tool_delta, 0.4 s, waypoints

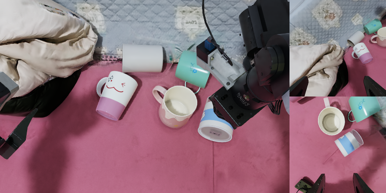R 160 514 196, -10 99 14, 78 -1 62, 46. L -219 425 179, 36 46 81, 70 43 -56, 92. Camera 744, 0 92 38, 100 0 0

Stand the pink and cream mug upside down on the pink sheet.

R561456564516488446499 L528564518481556575500
